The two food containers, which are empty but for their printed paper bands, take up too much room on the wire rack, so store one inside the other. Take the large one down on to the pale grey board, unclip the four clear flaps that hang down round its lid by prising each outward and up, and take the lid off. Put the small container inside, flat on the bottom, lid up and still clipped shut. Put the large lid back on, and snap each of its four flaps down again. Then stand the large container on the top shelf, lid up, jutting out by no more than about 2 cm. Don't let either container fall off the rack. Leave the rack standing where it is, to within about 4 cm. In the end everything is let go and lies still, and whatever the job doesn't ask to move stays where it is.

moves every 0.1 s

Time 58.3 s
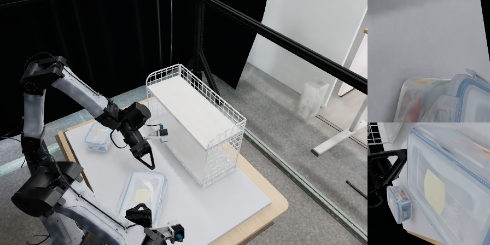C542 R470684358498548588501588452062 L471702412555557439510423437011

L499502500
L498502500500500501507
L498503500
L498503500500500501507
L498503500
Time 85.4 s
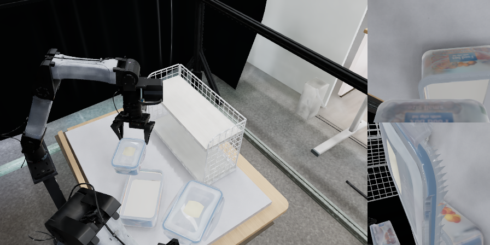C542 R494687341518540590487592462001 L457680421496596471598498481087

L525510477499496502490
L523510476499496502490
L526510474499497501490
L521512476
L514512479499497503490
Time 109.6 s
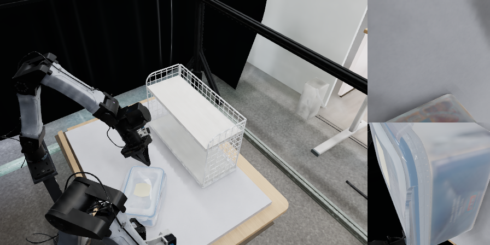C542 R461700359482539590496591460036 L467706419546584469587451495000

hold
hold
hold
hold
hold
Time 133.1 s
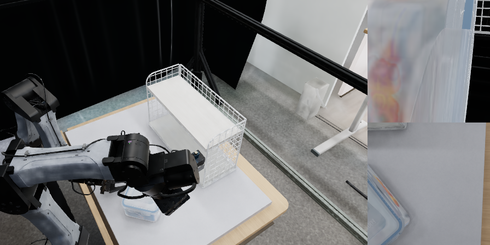C542 R494656356526588540558518421060 L455704398595530504530405500032

L499499501500499499492
L499499501500499499492
L500499501500499499492
hold
hold
hold
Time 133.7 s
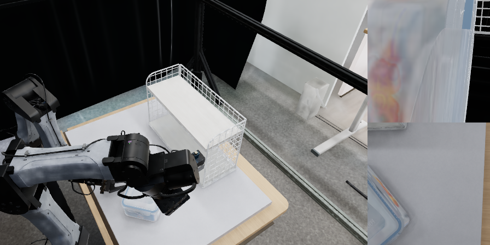C542 R494656356526588540558518421060 L455704399595530504530405500032

hold
hold
hold
hold
hold
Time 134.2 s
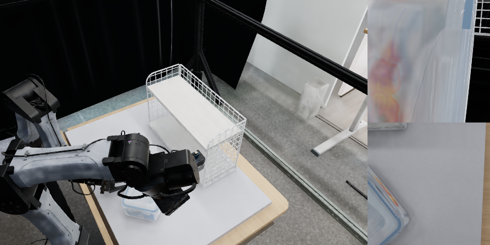C542 R494656356526588540558518421060 L455704399595530505530404500032

hold
hold
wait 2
L501484499
L501469499
L501456499
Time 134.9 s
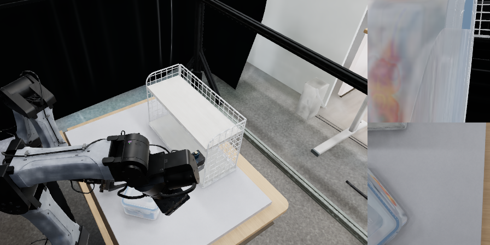C542 R494656356526588540558518421060 L455701400595531506531405499032

L503445498
L504459496
L505475495
L504490495
L503492496
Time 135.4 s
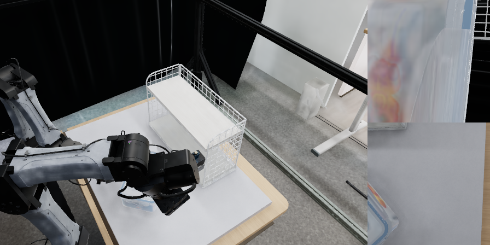C542 R494656356526588540558518421060 L454693400594533507533406498032

L505486495497502497490
L506483494496502496490
L506483493496502496490
L506483493496502495490
L504487495497502496490
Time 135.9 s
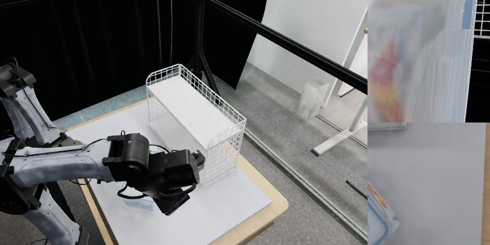C542 R494656356526588540558518421060 L455691399595531506531405499032

L502494497498501498490
L501497498
L501497499
L501497499
L501497499
L501497499
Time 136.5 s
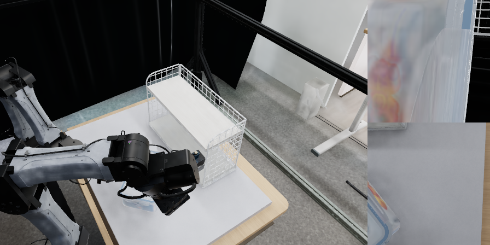C542 R494656356526588540558518421060 L455690399595531505531405499032

L501498499
L500499500
hold
hold
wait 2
L495478501500495501490
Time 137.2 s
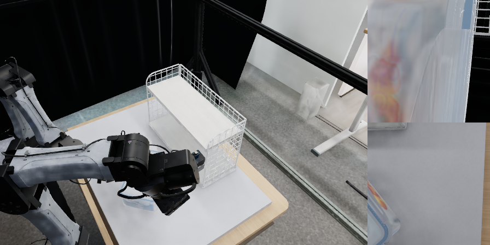C542 R494656356526588540558518421060 L456689399595530505530405500032

L490455501499490501490
L484437507500486501490
L479436514501484502490
L477455531505483507490
L478472542509482512490
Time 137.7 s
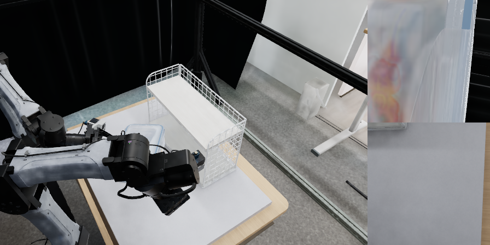C542 R494656356526588540558518421060 L452657399597521513519403513032

L481478549511483514490
L484474552510485513490
L483472557509485511490
L481471557508486510490
L490481551508487510490
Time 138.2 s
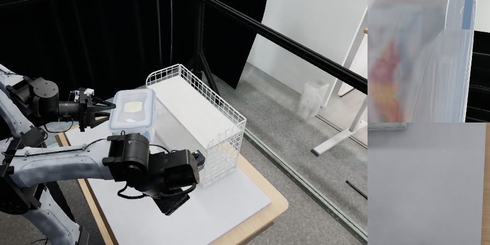C542 R494656356526588540558518421060 L447638418592524530520403515032

L500490546507487510490
L505504529507491511490
L517514520507493511490
L528517517506494511490
L531516516505494509490
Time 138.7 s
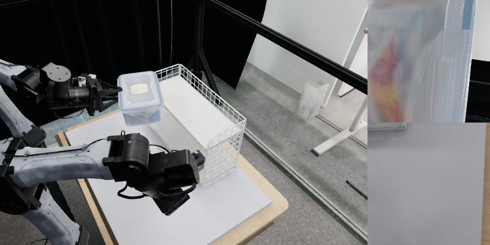C542 R494656356526588540558518421060 L452635430585527544523404515032

L535510519504493506490
L537505517502493504490
L537501517502493502490
L539503518501492502490
L539505519502492502490
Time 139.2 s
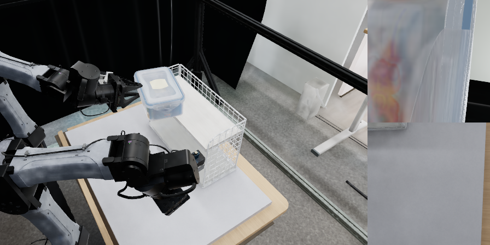C542 R494656356526588540558518421060 L466636438579529554524404516032

L537506518501492503490
L538508519501491503490
L538509521501491503490
L532510519501491502490
L529518519501490503490
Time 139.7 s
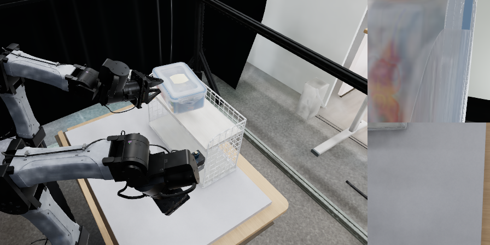C542 R494656356526588540558518421060 L482637444574529560522404519032

L526524518501489503490
L518520514501490502490
L513524514502490502490
L509524512502490502490
L508521512502491501490
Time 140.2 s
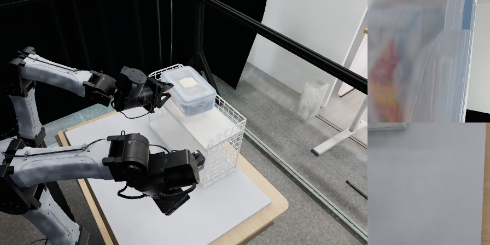C542 R494656356526588540558518421060 L489643447570529566521404520032

L506524511501492502490
L503523510501493502490
L501521509501494502490
L500521508502494503490
L499525508502495505490
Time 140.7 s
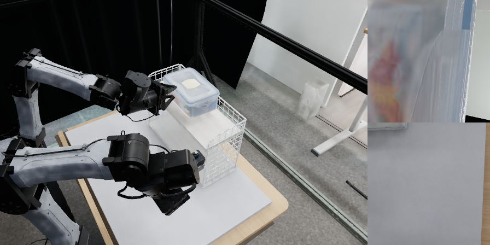C542 R494656356526588540558518421060 L491645448569528567517404522032

L498529508502495506490
L498532508502495506490
L497533508502495507490
L497532507502496507490
L497528507502496507490
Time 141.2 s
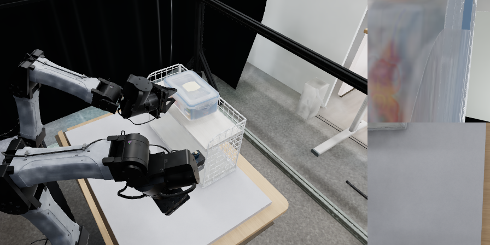C542 R494656356526588540558518421060 L492649448568528568517404522032

L496524507502496506490
L497522507502496506490
L496522507502496506490
L496523507502496507490
L496523507502496507490
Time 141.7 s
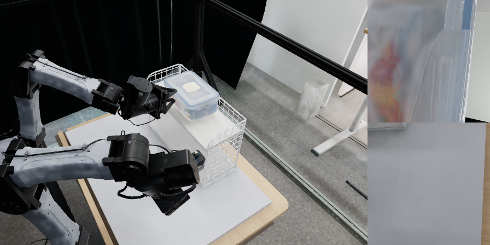C542 R494656356526588540558518421060 L492650448568528568517404522032

L497521507502496506490
L497516505502497505490
L497508503501498503490
L497504501
L498503500
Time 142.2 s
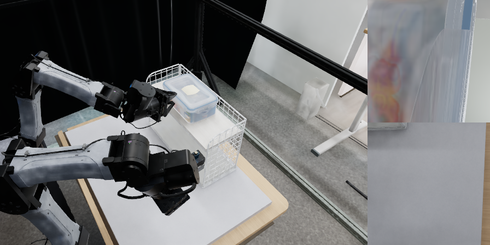C542 R494656356526588540558518421060 L491653450565529571519404521032

L498503500
L499503500
L499503500
L499503499
L499503500
L499503500
L499503500
L499503500
L499503500
L499503499500501502533
L499503499500501502533
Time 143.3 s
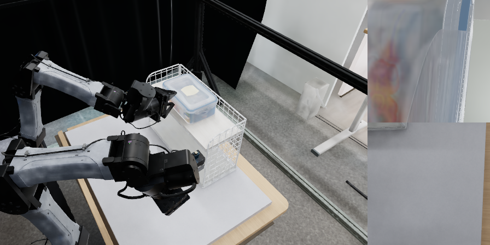C542 R494656356526588540558518421060 L491654450564529571521404521053

L500502499500501501522
hold
hold
hold
L491496493
L481493487499503500500
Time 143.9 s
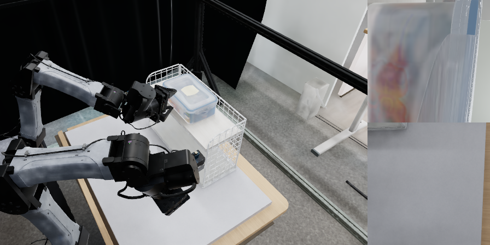C542 R494656356526588540558518421060 L489656450563530571523405521063

L473482483498506501500
L470468480497509501500
L470458480495513503500
L471460481493517506500
L472463482492520510500
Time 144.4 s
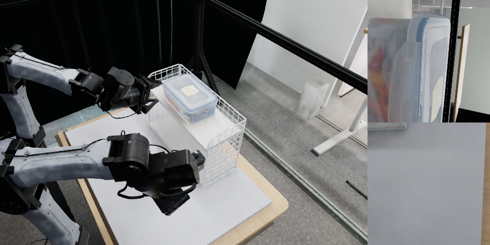C542 R494656356526588540558518421060 L477643445570534563526406522063

L474462480492523511500
L483474483495518509500
L489489488497513508500
L497503492499508507500
L501507494500506506500
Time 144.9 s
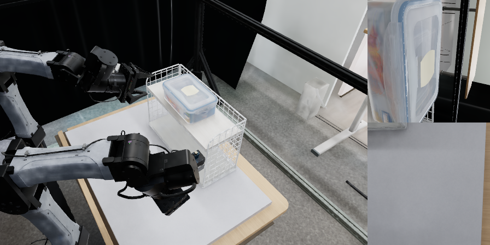C542 R494656356526588540558518421060 L471634442575543550536410523063

L502502495500504503500
L503499496500503501500
L503498496
L503497497
L502498498
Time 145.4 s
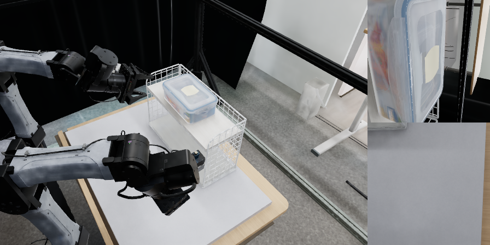C542 R494656356526588540558518421060 L471634441576544548538410522063

L502500499
hold
hold
hold
hold
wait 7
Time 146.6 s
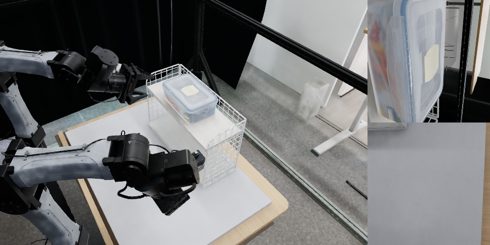C542 R494656356526588540558518421060 L472634441576544548538410522063

hold
hold
hold
hold
hold
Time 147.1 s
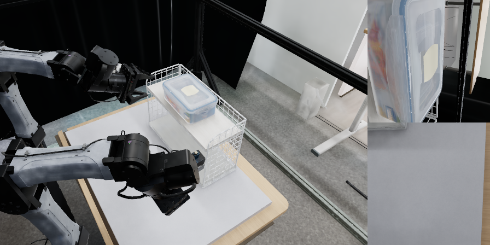C542 R494656356526588540558518421060 L472634440576544548538410522063

done
